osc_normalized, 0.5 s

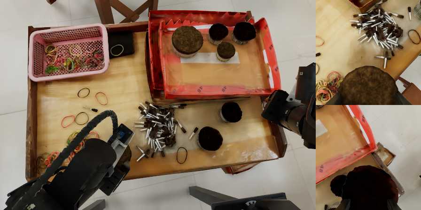R 258 -343 136, 38 -27 -88, -56 -83 2, 41. L 194 68 95, 37 -37 -85, -70 -71 0, 61. Camera 151 4 655, 27 -9 -96, -13 -99 6

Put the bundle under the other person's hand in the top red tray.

[-0.004, 0.000, -0.002, 0.000, 0.000, 0.000, 1.00, -0.001, 0.000, -0.001, 0.001, -0.001, 0.003, 0.55]
